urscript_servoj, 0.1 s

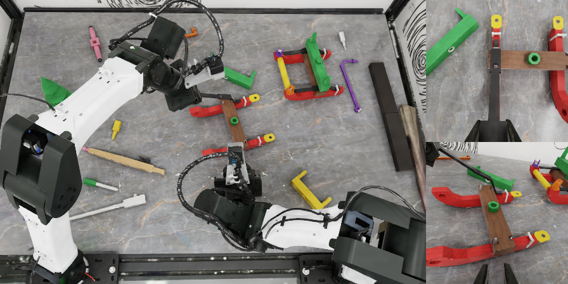R joints 69 97 33 10 61 41, 249 -69 73, 92 -5 -39, 1 -99 15, 15. L joints -28 116 95 -46 21 41, 393 29 121, 15 -49 -86, -96 -29 -1, 23. Camera -7 5 853, 36 -2 -93, -1 -100 2
servoj([1.1974, 1.6935, 0.5828, 0.1723, 1.0684, 0.7168]) # right
rq_move(213) # right
servoj([-0.4876, 2.0249, 1.6529, -0.8019, 0.3678, 0.7197]) # left
rq_move(192) # left

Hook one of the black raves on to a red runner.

servoj([-0.5044, 2.0251, 1.6363, -0.7670, 0.3591, 0.7044]) # left
rq_move(198) # left
